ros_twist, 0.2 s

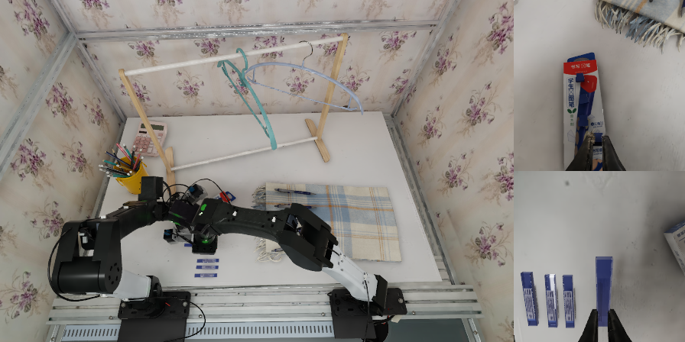R 167 177 47, 1 24 -97, 100 3 2, 10. L 282 198 53, 34 -64 -69, -88 -48 2, 10. Camera -129 -7 923, 54 1 -84, -1 -100 -2

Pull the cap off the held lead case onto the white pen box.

right_twist: {linear: {x: -0.006, y: -0.002, z: -0.046}, angular: {x: -0.35, y: 0.02, z: -0.02}}
right_gripper: {position: 0.000}
left_twist: {linear: {x: -0.003, y: 0.000, z: -0.021}, angular: {x: -0.01, y: 0.01, z: -0.02}}
left_gripper: {position: 0.005}
